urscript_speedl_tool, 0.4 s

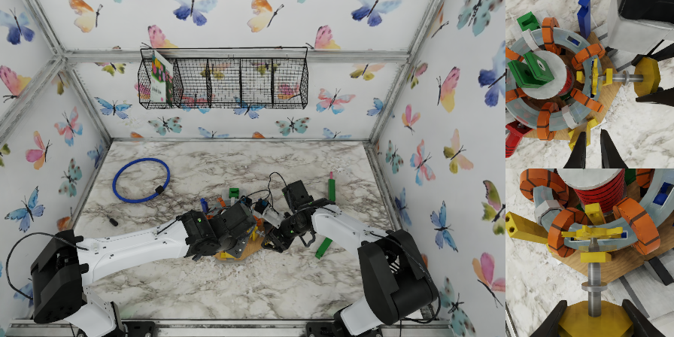R 52 802 373, -54 84 7, 51 26 82, 56. L -44 744 351, 24 87 44, 87 1 -49, 15. Camera 883, 0 78 63, 100 0 0

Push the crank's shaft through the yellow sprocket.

speedl(in_tool([0.001, 0.001, 0.001, 0.00, 0.00, 0.00]), a=5) # right
rq_move(215) # right
speedl(in_tool([0.000, 0.000, 0.000, 0.00, 0.00, 0.00]), a=5) # left
rq_move(215) # left
